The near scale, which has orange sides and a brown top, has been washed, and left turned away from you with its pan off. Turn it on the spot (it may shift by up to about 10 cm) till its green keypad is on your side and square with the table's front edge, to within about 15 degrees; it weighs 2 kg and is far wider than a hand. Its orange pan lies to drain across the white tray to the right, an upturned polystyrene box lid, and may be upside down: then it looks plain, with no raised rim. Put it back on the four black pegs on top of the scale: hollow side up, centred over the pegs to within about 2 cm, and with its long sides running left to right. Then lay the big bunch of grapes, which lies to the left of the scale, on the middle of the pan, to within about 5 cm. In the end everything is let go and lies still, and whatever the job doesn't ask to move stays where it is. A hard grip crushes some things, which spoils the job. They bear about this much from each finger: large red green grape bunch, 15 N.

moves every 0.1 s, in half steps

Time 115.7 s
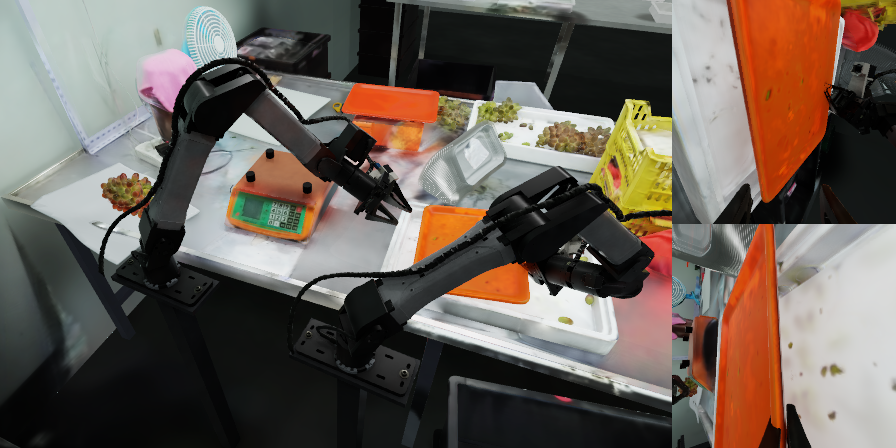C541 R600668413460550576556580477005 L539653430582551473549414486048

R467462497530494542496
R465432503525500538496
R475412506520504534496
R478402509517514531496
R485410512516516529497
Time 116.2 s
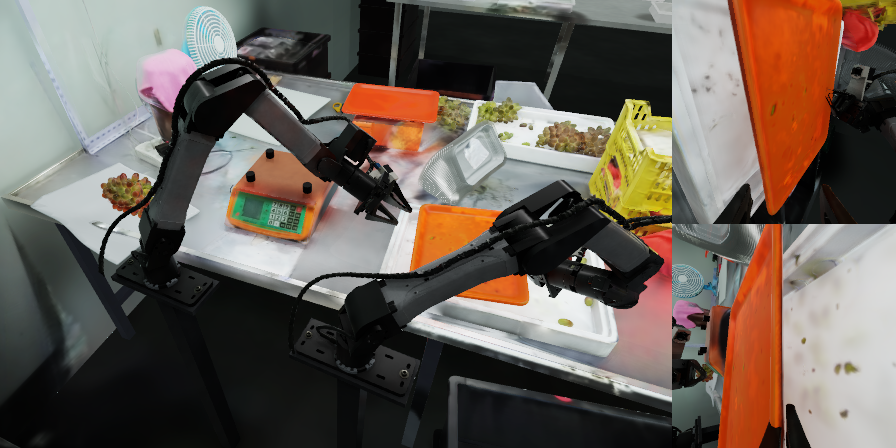C541 R598666411451544576551584484004 L539653430582551473549414486048

R490416511517516525497
R491428514516516527497
R489442513516514529497
R487446513516514529497
R489446513516514529497
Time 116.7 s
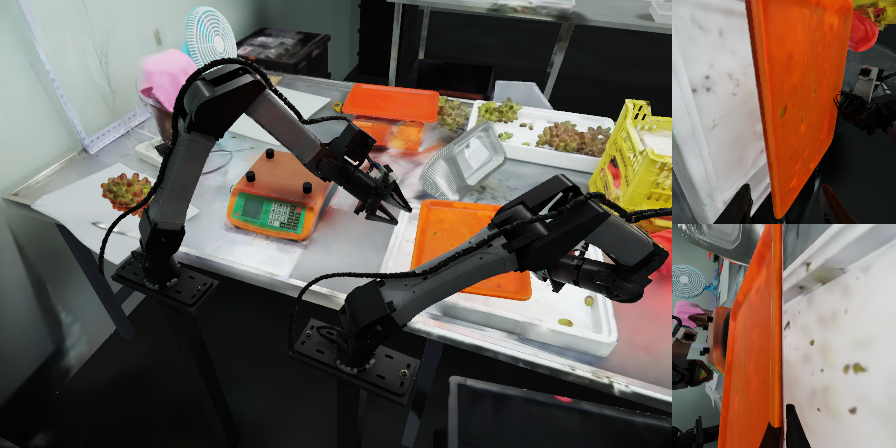C541 R598662411452544576553584485004 L539653430582551473549414486048

R487446513516514529497
R488448511514514528497
R484452509512512527497
R483458507507508528497
R480464504504506527497
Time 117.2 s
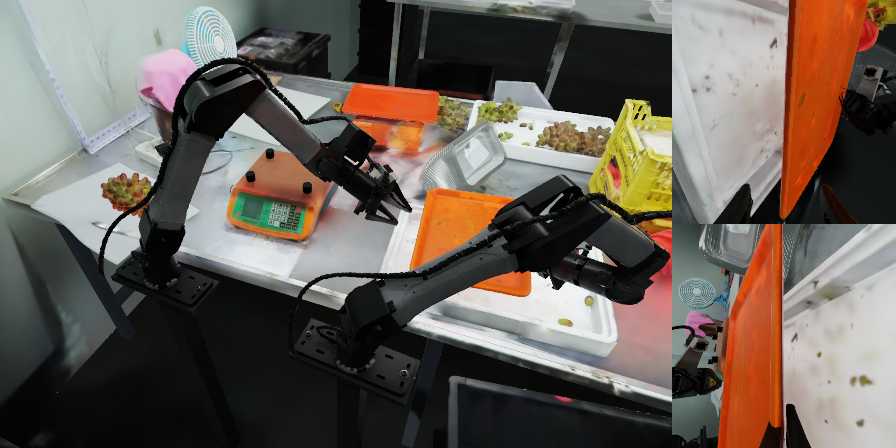C541 R599659412455537581550586488005 L539653430582551473549414486048

R477468500500504525496
R475474498498502525496
R474476495494500523496
R473480493493498525496
R473484493492498525496
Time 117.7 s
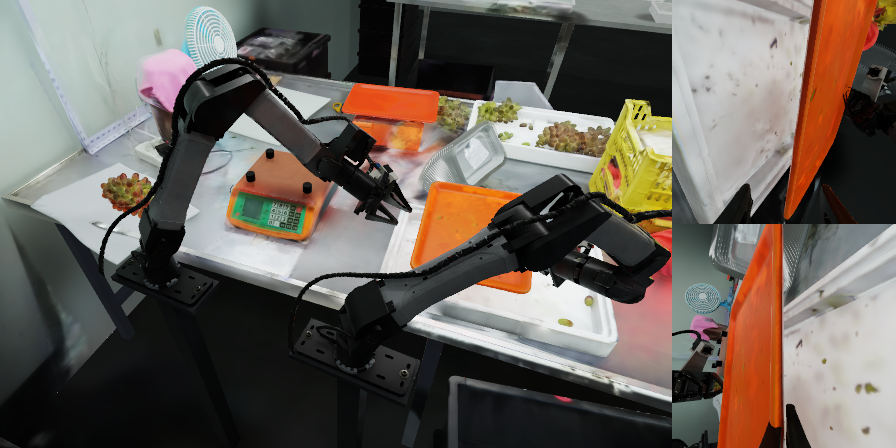C541 R600657413457535583550586490005 L539653430582551473549414486048

R473484493492498525496
R473484493492498525496
R473484493492498525496
R473484493492498525496
R473484493492498525496
R473484493492498525496
R474484491493498525496
R474484491493500525496
R474484491493500525496 L518502504503502491500
R473484493493498525496 L535506510506504483500
R473484493493498525496 L549508511505506479500
R473484493493498525496 L552504507505506479500
R471484492493500525496 L539492503505506480500
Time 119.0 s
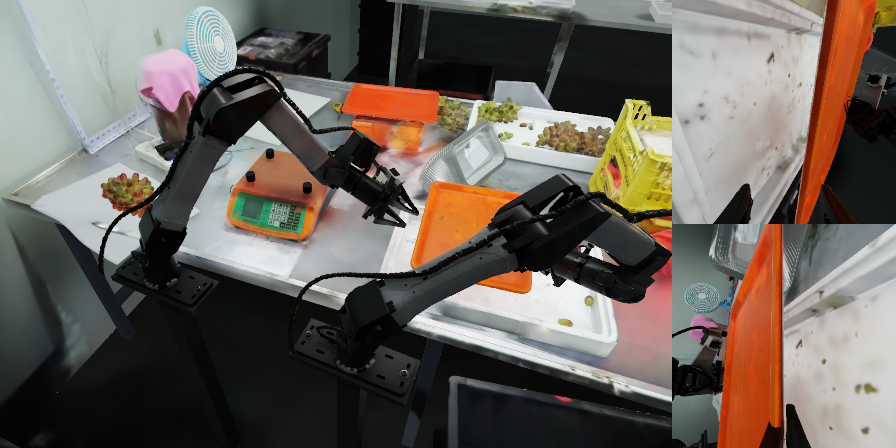C541 R600657413457535583550586490005 L544657433584547474545412484048

R471484492493500525496 L534486495503506484500
R473484493493500525496 L532488488502506488500
R471484492493500525496 L531494483501506492500
R473484493493500525496 L522498484499504496500
R472484495493500525496 L515500486
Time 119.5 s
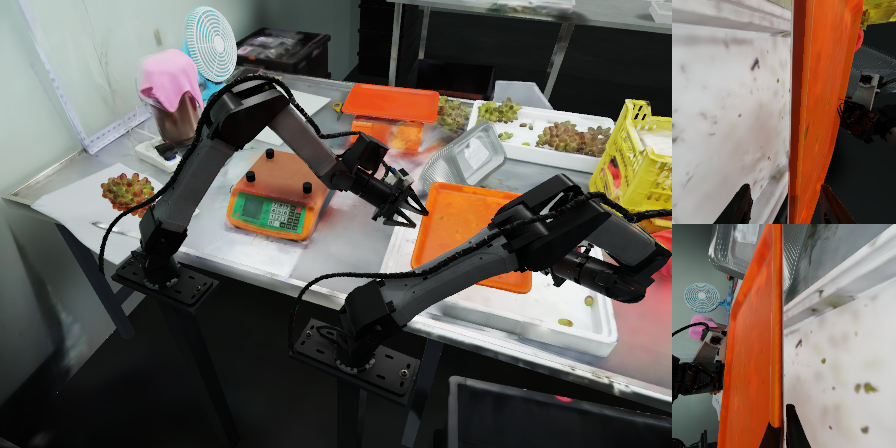C541 R600657413457536583551586490005 L550657432586543473540410482048

R472484495493500525496 L516500491
R473484493493500525496 L520502492
R473484493493500525496 L522504491
R473484493493500525496 L518506491
R472482495493500525496 L513502494
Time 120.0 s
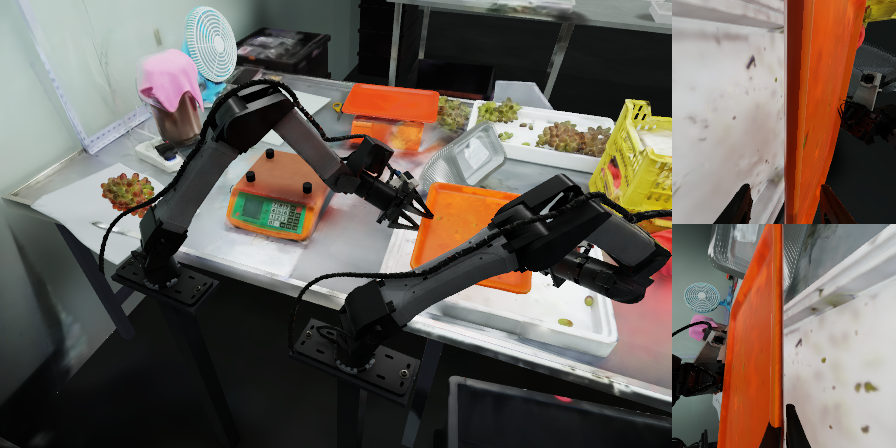C541 R600658413456536583550586489005 L553658431586543472539410482048

R475482493493500525496 L509498499
R475482493494500523496 L506496500501500496460
R475482493494500523496 L506496500501500496460
R475480493494500523496 L504498499501500498471
R475480493494500523496 L504498499501500498494
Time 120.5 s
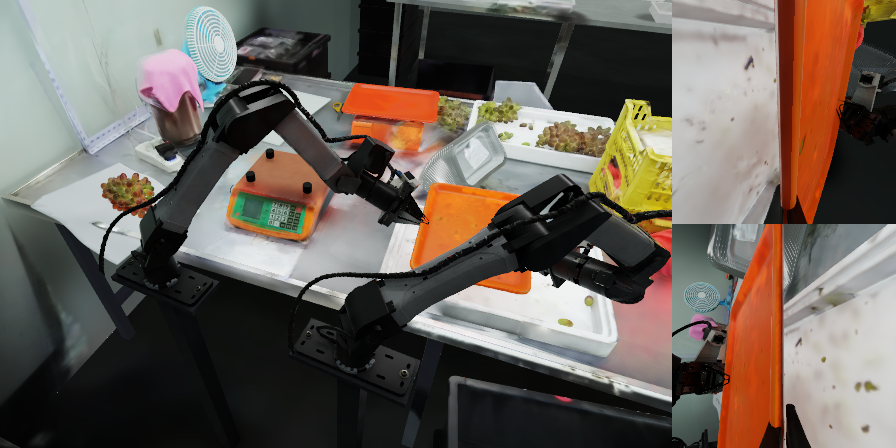C541 R600658413456536583550586489005 L553658431586543472539410482003

R475480493494500523496 L503498499
R474480495494500523497 L503496499
R474480495495500526497 L504496499
R477480494495500526497 L504496499
R477480494495500526497 L503494499
R475480493495500526497 L503494499
R474480495495500526497 L502494501
R474480495495500526497 L503494499
R474480495495500526497 L503494499
R475480493495500526497 L502494501
R475480493495500526497 L502494501
R474480495495500526497 L502496501
R474480495493500525497 L502496501
R474480495495500526497 L502496501
R475480493495500526497 L502494501
R475480493493500525497 L502496501
R475480493493500525497 L502496501
R474482495493500525497
